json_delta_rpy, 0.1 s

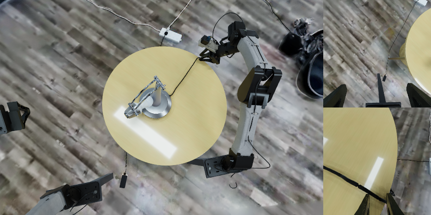R 537 -334 33, 25 62 -74, 93 -38 -1, 26. L 273 369 303, 46 -1 -89, -1 -100 1, 92. Camera 97 21 775, 26 -13 -96, -18 -98 8

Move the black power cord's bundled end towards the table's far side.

{"right": {"position": {"x": 0.4, "y": 5.5, "z": 5.2}, "rotation": {"roll": 0.9, "pitch": -2.4, "yaw": -1.9}, "grip": 0.71}}
